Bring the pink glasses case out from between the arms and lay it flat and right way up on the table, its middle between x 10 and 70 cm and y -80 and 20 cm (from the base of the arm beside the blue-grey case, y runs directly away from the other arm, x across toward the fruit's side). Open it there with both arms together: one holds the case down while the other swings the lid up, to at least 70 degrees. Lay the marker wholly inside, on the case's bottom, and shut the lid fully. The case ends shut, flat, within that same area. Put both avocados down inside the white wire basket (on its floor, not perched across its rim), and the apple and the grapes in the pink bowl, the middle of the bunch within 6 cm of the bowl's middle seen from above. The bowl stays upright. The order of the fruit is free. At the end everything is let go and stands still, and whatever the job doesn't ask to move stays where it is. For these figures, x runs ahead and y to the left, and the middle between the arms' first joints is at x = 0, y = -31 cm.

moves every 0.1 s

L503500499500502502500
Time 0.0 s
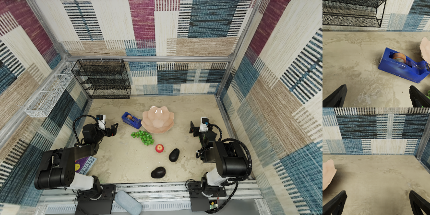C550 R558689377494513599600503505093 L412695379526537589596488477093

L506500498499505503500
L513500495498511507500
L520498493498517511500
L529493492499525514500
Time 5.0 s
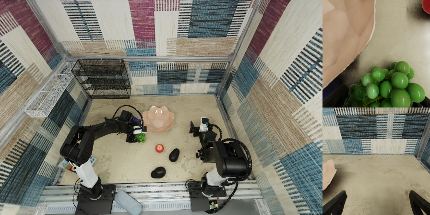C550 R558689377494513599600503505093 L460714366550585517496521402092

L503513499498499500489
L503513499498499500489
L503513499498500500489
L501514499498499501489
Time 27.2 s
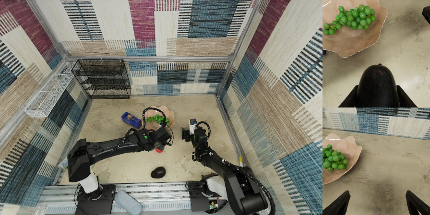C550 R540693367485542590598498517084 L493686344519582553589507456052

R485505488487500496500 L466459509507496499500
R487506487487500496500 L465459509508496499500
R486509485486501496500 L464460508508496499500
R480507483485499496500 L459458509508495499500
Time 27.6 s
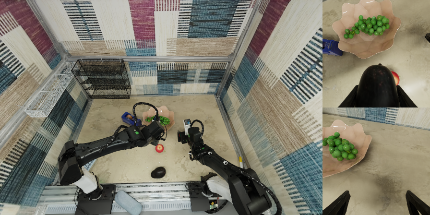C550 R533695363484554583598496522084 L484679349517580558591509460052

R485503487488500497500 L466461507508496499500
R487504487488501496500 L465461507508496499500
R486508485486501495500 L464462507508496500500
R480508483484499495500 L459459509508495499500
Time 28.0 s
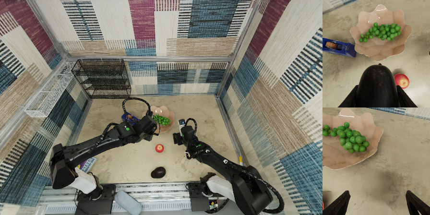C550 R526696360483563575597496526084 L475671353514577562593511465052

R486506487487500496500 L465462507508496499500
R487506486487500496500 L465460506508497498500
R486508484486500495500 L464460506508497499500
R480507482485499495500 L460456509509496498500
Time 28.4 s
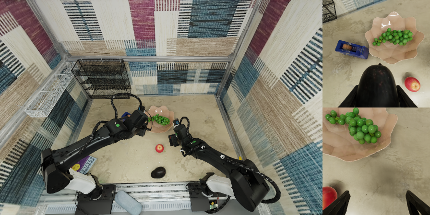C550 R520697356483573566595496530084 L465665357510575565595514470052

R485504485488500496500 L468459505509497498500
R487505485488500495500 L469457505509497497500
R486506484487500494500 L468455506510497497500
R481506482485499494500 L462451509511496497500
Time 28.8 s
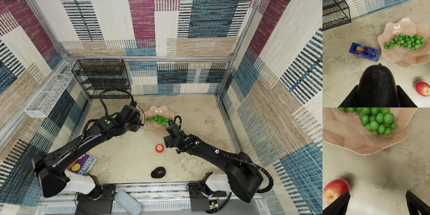C550 R513699352483581556594496533084 L455660361505573569596516476052

R486504485488499495500 L470454505510497496500
R487505483487499495500 L471454504510498496500
R485506481486499495500 L470456504510499496500
R479507479484498495500 L464454506510498496500
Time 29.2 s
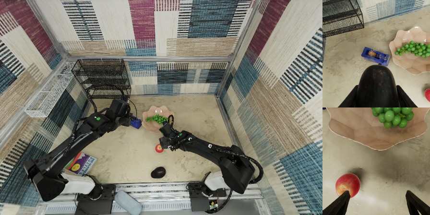C550 R507700349486588546593496536084 L445653366501569572597517482052

R483505482486498496500 L472457503510499496500
R486505481486498496500 L474455503511499496500
R486506480486498496500 L473456503511499496500
R482506478485497495500 L466453506512498496500
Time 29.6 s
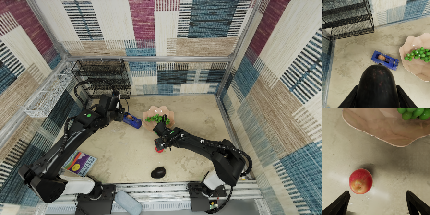C550 R500701345487593535592498539084 L435647370497567574598518488052

R486505481487498496500 L473455503512499496500
R491504484489499496500 L475453502513500496500
R496503486491500497500 L474452503513500496500
R496502487491499497500 L468449506514498496500
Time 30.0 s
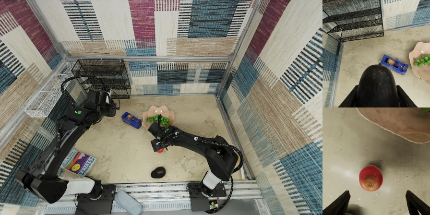C550 R496702343488595527591499541084 L424642374494564577598518493052

R497502488493499497500 L476452504514499497500
R498501490495499498500 L478454505514500497500
R500501491496500498500 L477456507514500498500
R501501493496500498500 L470453510515498498500
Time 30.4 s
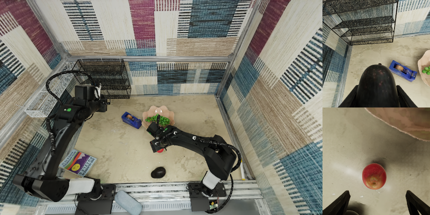C550 R495702341489596525591500541084 L414635377490560579598517500052

R501501494497500498500 L478456508514500498500
R501500495497500498500 L480457509514500498500
R501500495497500498500 L478457510514500498500
R501500495497500498500 L471454512515499499500
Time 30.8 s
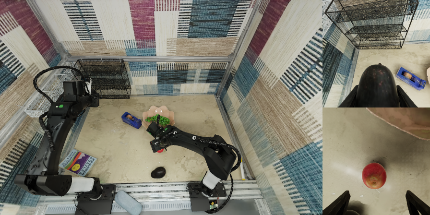C550 R496702341489596524591500541084 L403630381486556581598517506052

R501500495497500498500 L479457509514500499500
R501500495 L480457509514500500500
R501500495 L479456509515500500500
R501500495 L471453511516499500500
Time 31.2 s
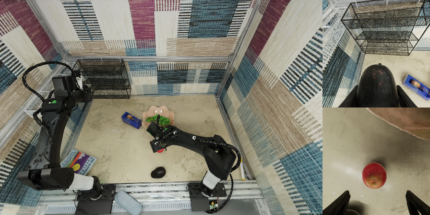C550 R496702341489597524591500541084 L393626386482553583598516511052

R501500495 L478456508515499500500
R501500496 L480455509515500501500
R501501497 L479455510515500501500
R501501498 L472453511516498502500
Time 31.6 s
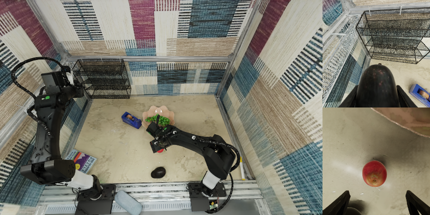C550 R496702340490597522591500541084 L382621391478548585597514517052

L478457508515499502500
L480457508515500502500
L478455509515500502500
L471452511517498503500
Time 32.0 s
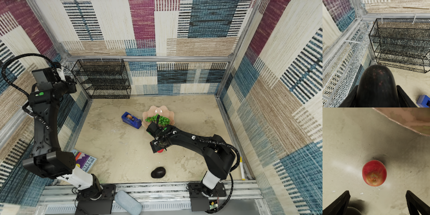C550 R496702340491597522591500541084 L371617395474544586596513523052

L479456508515499503500
L480459508515499503500
L478457509515499503500
L471455510516497503500
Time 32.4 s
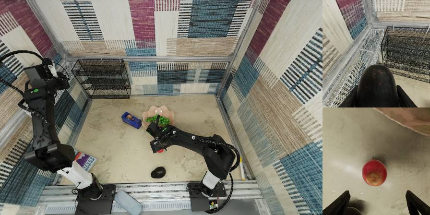C550 R496702340491597522591500541084 L360614400469539587595512528052

L478458507515498503500
L482462506514499503500
L486464505514499503500
L485462506515499503500
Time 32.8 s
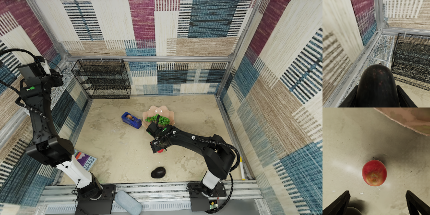C550 R496702340491597522591500541083 L351613404465535587594511533052

L486463504514499503500
L490463503514500503500
L495462501513500503500
L499463500513500503500
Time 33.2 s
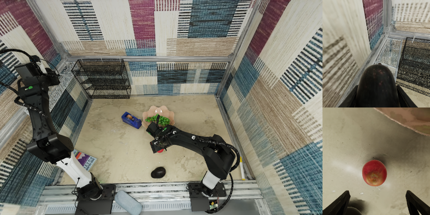C550 R496702340491597522591500541083 L345613406463532587593510536052

L500463500512501503500
L500465498512501503500
L498466498511500503500
L499467498511500503500
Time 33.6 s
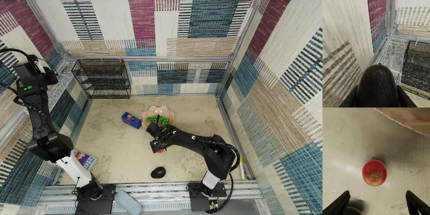C550 R496702340491597522591500541083 L342612407461530587592509538052

L502467499511501503500
L504467497510501503500
L506466496510501503500
L508465495510501503500
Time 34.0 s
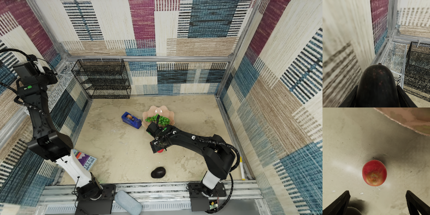C550 R496702340491597522591500541083 L341612408461530587592509538052

L508466495510502503500
L508467495510502503500
L508467495509502503500
L508467495509501503500
L508468494509501503500
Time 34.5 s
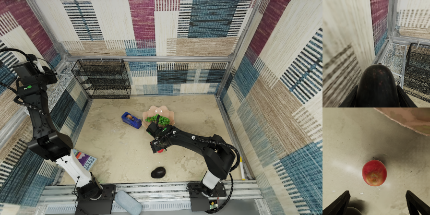C550 R496702340491597522591500541083 L341612408461529587592509538052

L508469494509501503500
L508470494509501502500
L508470494509501502500
L508470494508501503500
L508470494508501503500
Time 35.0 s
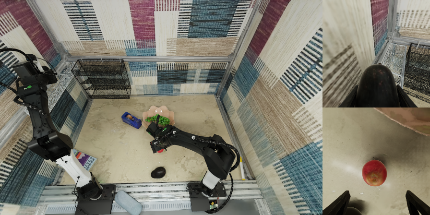C550 R496702340491597522591500541083 L341612408461529587592509538052

L508470494508501503500
L508470494508501503500
L508470494508501503500
L508470494508501503500
L508470494508501503500
L508472494508501503500
L508478494506502502500
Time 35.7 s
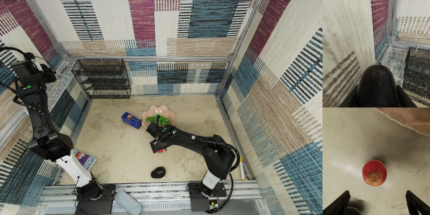C550 R496702340491597522591500541083 L341608408461524589592508539052

L507483495504502501500
L506489496
L505492496
L504495497
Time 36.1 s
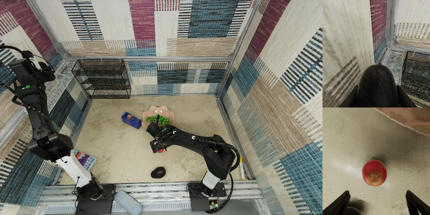C550 R496702340491597522591500541083 L342605408461522590592508538052

L504497497
L504497497
L504497497
L504497497
L504497497
L504497497
L504497497
L504497497
L503497497
L503498497
L502498497
L502499498
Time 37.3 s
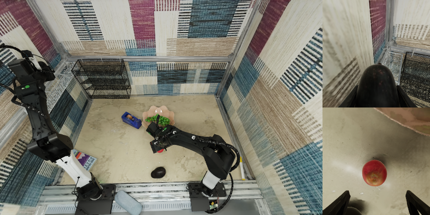C550 R496702340491597522591500541083 L342604408462521590592508538052

L501501498
L501501498
L501501499
L501501498
L501502499
L501502499
L501502499
L501501498
R498504500 L499505498498500500500
R496508501 L497508497497500500500
R494518502 L494515497494500500500
R492526504 L490524496491499500500
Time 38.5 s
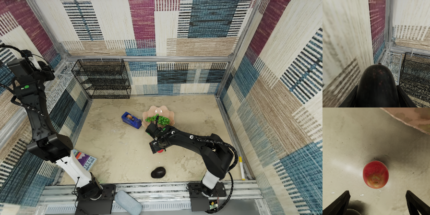C550 R495705340491597521591499542083 L342604407462521590593508537052

R493533505 L489532496489499499500
R495537504 L489538497487499499500
R496534504 L492541498486500499500
R496530505502501502500 L494539498486500500500
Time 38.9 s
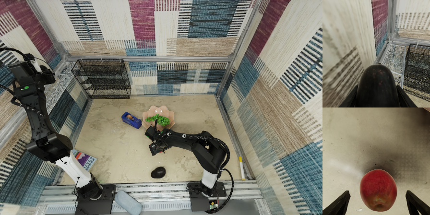C550 R494716341492598520591499542083 L341610406462529588592510537052

R496519505502501503500 L495538498487500500500
R498510504502500502500 L495538498487500500500
R499504503502500502494 L495530498489499500500
R501503502501500501494 L496520497492499500500
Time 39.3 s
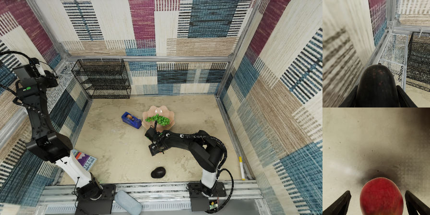C550 R492718342490597521591500542079 L341617406463536586593513535052

R502504500501500500489 L496515498494499500500
R503504500500500500489 L495513498495499501500
R504504500500500500489 L495512499496499501500
R504504499500500500489 L495511499496498501500
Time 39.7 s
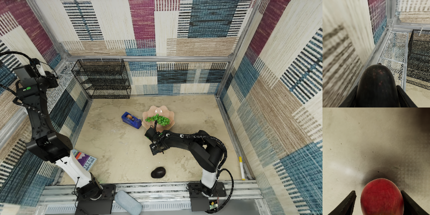C550 R492718342490597522591500542064 L341618406463537585593514534052

R504504499500500500489 L495511499496498500500
R504504499500500500489 L495511499496498500500
R504504499500500500489 L496511499496499500500
R504504499500500499489 L495511499497499500500
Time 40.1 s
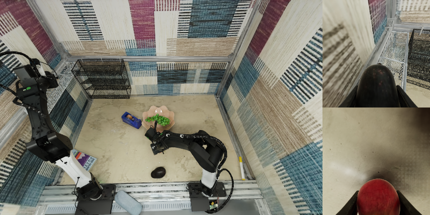C550 R492719342490597522591500542052 L341618406463538585593514534052

R504503499500500499489 L495510499497499501500
R504502499500500499489 L495510499497499501500
R504502499500500499494 L495510499497499501500
R504502499500501499494 L495509499497499501500
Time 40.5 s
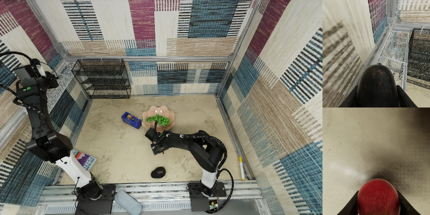C550 R492719342490597522591500542051 L341619406463538585593514534052

R504502499500501499494 L496509499497499501522
R504502499500500499504 L496507499498499500522
R504502499 L496507499498498500514
R504501499 L496507499
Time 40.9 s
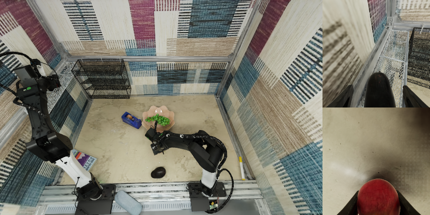C550 R492719342489597522591500542051 L340619406463538585593514534073

R504501499 L496507499
R504501499 L496507499
R504501499 L496507500
R504501499 L496507500
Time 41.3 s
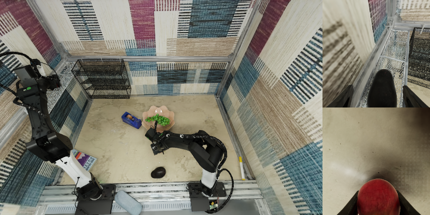C550 R492719342489597522591500542051 L340619406463538585593514534073

R504497499 L497502498499499500500
R504493499 L497497497500499500500
R504485499 L501488491501499500500
R503476500 L505478486502499500500
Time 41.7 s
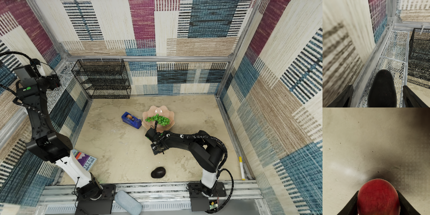C550 R493718341490597522591500542051 L341618405463538585593514535073

R502473501 L513472476
R499472503 L520469468500499500500
R497477504 L522476467498499499500
R498483504 L522483470496499499500
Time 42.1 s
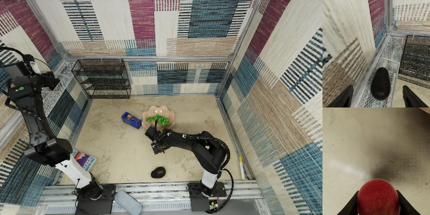C550 R494714341492598520591499542051 L346607396462534586592515535073

R498486504 L516497479494499498500
R497487504 L510507487493499497500
R496487505502501502500 L506513495493499497500
R495486506502501503500 L503513499494499498500
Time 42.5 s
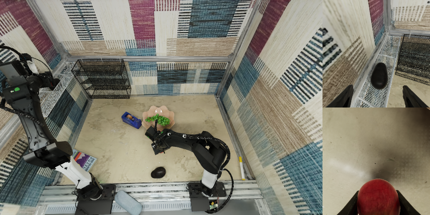C550 R494714340493598520591498542051 L349604392462536585592515535073

R495486506502501503500 L502510500496499499500
R494486506503500503500 L501508501497499499500
R494486506503500503500 L501508501497500499500
R494486506503500503500 L501508501497500499500
R494486506503500503500 L501508501497500499500
R494486506503500503500 L501507501
R494486506503501503500 L501507501
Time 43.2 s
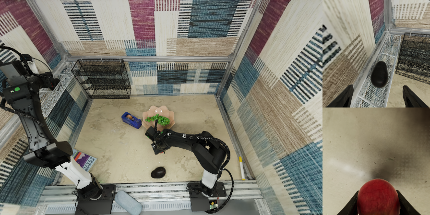C550 R494714340493598519591498542051 L349605391461538584592515536073

R494486506503501503500 L501507501
R494486506503501503500 L501506502
R494486506503500503500 L501506502
R494486506503500503500 L501506502
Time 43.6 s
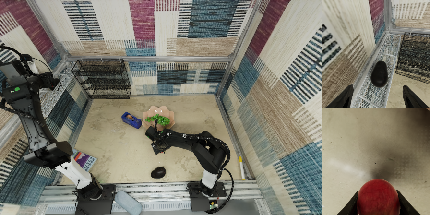C550 R494714340493598520591499542051 L349605391461538584592515536073

R495488506503500503500 L501507502
R496490505 L501507502
R497491504 L501507502
R497491504 L501507502
R497491504 L501507502
R497491504 L501507502
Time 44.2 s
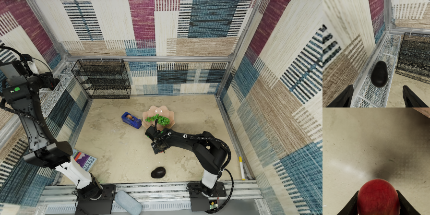C550 R494713341492598520591499542051 L349605391461538584592515536073

R497491504 L501507502
R497492504 L501507502
R497495504 L500506502
R499498502 L499504502
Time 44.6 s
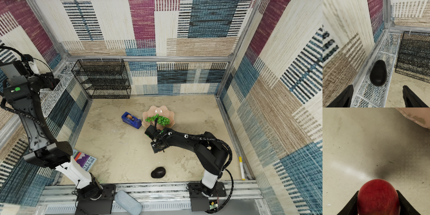C550 R493711342490597522591500542051 L349606391462539584592515535073

L498504502
L498504502
L498504503
L498504503
L498504503
L498505503
L498505503
L498505503
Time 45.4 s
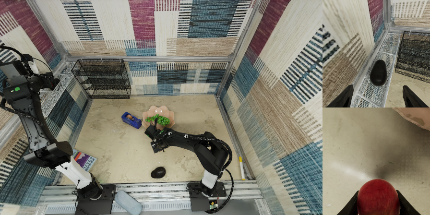C550 R493711342490597522591500541051 L350605391462539584592515535073

R500495501 L503509500498501500513
R500489501499501499500 L509512497497503501513
R497475508500505500500 L524522488494507502507
R495462514500509500500 L537522480494511504500
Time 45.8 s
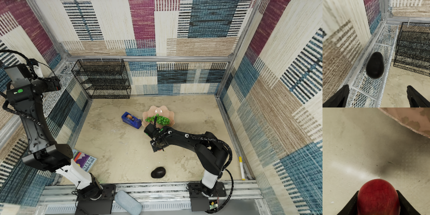C550 R492706343490597523591500540051 L354613388465546582594516531085

R493455527500517500500 L550523474494515505500
R495456535499525498500 L556521472494518506500
R498472543497531496500 L558525472494520506500
R501489545495535494500 L557532473492520506500
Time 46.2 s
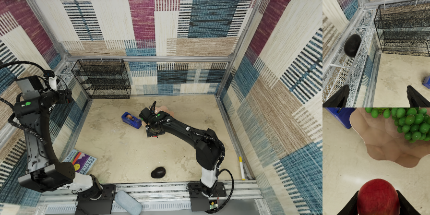C550 R486688358490595530598504519051 L372621377477552582597522514086

R505507543494535493500 L557538473490520505500
R506516542495535494500 L557539473489520505500
R508524535496531494500 L557541471488519504500
R507527531497528495500 L557545468487518504500
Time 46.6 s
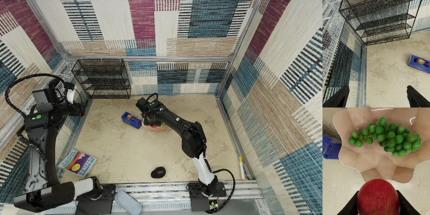C550 R485688373502595530599502487051 L391631367492558581596527490086

R507529523498522496500 L556547466486517504500
R506530519499518496500 L554548466485516505500
R505526512499513497500 L551548466485515505500
R503523510499509497500 L550549465484515505500
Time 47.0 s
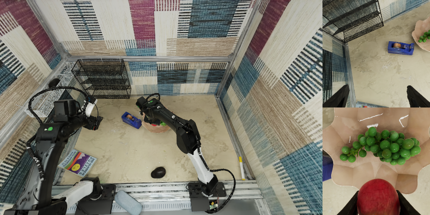C550 R486694379508595529596501471051 L412643356507567574589529466086

R502518505499506498500 L549549464484513505500
R501515504499503498500 L548548464484512505500
R501513503499502498500 L548549464485511505500
R502513502499502497500 L545549465485510505500
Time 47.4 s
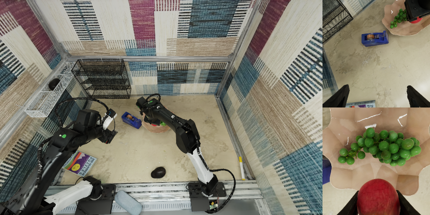C550 R486695379509595529595501468051 L432656344519577561578527443086

R502513502499502497500 L545548466485509506500
R502513502499502497500 L545546467486509506500
R501513502498501497500 L547548468486509506500
R501514502498501498500 L547550468486509507500
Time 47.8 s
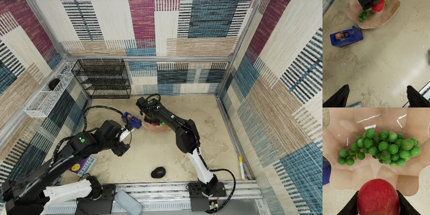C550 R486695380509595529595501468051 L449668331524585546564522426086

R501512501 L548548469486509506500
R501510501 L551545470488509505500
R502510500 L553545470488510504500
R502510500 L555546469488511504500
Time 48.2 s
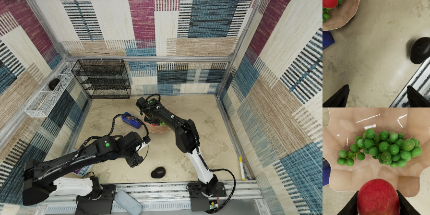C550 R486695380509595529595500468051 L466681320524592532549516415086

R502510500 L553544470487511503500
R501510500 L552542469487511503500
R501510500 L548534473489510501500
R501510499 L546527475490510500500
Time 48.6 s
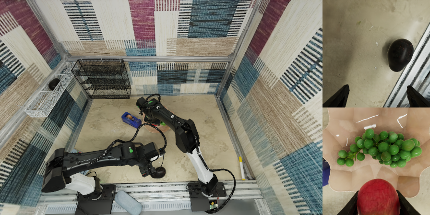C550 R486696380510595529595500468051 L481694311522596517536509407086

R501509499 L538520481492508499500
R501509499 L531518484493506499500
R501509499 L521514488494504500500
R501509499 L515512490495503501500
